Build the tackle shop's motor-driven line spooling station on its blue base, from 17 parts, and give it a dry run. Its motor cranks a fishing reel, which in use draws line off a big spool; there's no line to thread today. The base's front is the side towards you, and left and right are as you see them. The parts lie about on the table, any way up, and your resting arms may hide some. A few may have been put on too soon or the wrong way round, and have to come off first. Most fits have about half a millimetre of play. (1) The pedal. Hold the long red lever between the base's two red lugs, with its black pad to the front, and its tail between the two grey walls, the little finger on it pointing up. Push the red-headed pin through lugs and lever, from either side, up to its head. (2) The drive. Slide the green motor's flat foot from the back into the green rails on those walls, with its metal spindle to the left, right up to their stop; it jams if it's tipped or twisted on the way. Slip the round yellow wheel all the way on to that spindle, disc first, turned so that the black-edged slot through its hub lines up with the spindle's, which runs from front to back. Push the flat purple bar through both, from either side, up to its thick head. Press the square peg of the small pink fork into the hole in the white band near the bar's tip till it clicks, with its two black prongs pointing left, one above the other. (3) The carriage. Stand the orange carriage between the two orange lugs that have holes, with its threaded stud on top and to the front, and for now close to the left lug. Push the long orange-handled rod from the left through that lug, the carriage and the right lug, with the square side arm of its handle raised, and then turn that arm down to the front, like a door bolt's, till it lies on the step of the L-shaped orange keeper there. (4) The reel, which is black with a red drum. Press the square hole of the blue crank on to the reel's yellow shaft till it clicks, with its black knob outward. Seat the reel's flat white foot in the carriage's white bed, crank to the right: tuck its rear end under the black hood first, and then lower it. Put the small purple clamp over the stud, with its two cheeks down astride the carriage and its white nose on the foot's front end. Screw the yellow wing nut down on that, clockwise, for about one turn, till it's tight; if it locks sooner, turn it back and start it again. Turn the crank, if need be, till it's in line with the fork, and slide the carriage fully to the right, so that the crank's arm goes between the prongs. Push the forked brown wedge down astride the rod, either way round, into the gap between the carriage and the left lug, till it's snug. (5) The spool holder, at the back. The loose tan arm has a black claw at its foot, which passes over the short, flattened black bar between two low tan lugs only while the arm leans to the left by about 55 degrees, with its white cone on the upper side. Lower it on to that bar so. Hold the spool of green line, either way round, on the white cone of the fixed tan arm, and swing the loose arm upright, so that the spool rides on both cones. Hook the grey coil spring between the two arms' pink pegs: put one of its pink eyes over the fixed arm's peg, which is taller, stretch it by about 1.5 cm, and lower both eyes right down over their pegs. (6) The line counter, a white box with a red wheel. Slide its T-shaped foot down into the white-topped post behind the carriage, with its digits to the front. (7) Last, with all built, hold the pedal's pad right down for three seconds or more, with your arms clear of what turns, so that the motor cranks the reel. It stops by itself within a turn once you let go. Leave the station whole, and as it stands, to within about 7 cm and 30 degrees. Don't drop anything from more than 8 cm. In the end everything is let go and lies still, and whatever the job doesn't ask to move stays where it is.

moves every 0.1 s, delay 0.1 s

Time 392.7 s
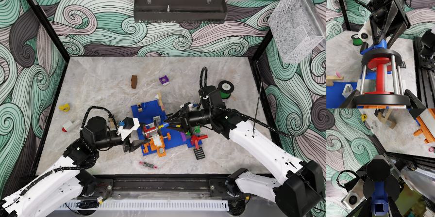C562 R501667325408540498535576446021 L485674320593525528529500404064

hold
R499501500
R498502500499499500490
R498502500
R497502500
R496503500
R496503500
R495502500
R495503501
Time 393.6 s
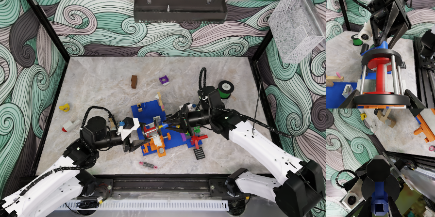C562 R500668324408540497535576445021 L485674320593525528529500404064

R494503502
R494503502
R494504501
R494504501
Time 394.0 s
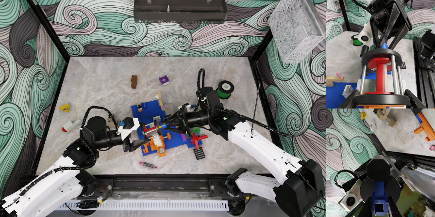C562 R499668323408540497535576446021 L485674320593525528529500404064

R495503501
R496503501
R497503502
R497503502
